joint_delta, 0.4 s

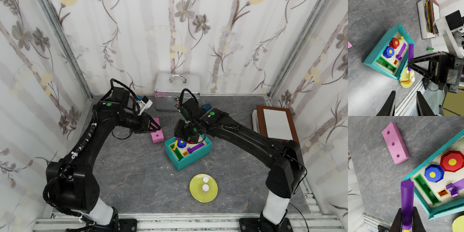R joints 45 105 96 -48 -4 60, 320 33 191, 31 42 -86, -17 -86 -48, 14. L joints -10 90 83 -58 49 -7, 319 129 249, 14 -77 -62, -31 -63 71, 29. Camera -127 59 881, 63 -1 -78, -1 -100 0

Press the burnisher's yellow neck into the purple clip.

R435599624265533838486 L503490518493518511501
